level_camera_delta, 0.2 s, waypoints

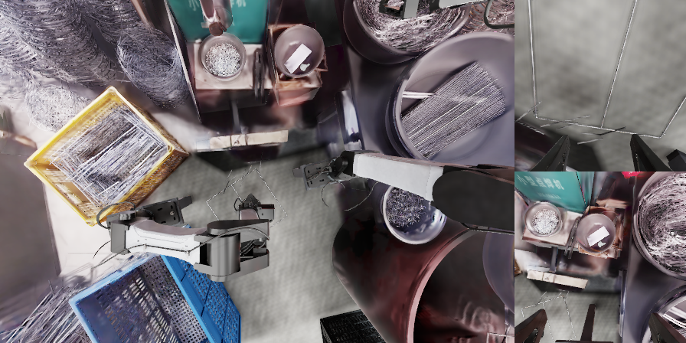R 278 261 291, -10 89 45, 97 -2 25, 95. L 22 828 -140, 3 100 -1, -70 2 -71, 59. Camera 974, 8 100 2, 100 -8 0

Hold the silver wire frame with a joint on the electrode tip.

L494520483501511504499
